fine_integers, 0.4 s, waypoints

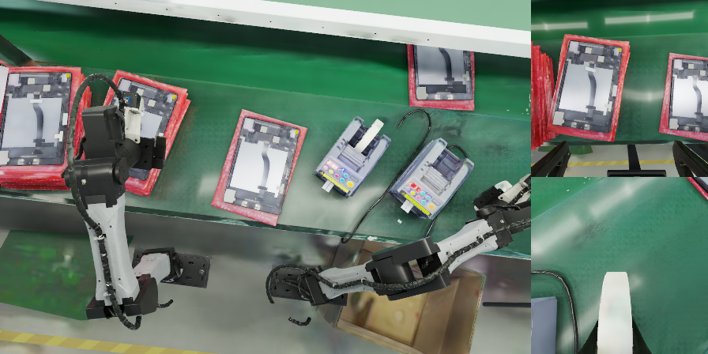R 286 -637 98, 51 -40 -76, -62 -78 -1, 20. L 272 231 306, 47 1 -88, -2 -100 -2, 93. Camera 74 -61 1219, 17 2 -99, 12 -99 0
28570,-63741,9768,26034,-9150,9653,1960,27223,23130,30572,-30302,361,-7581,9320

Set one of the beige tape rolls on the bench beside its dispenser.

28826,-63425,9287,26114,-8791,9886,0,27229,23130,30579,-30301,362,-7586,9320
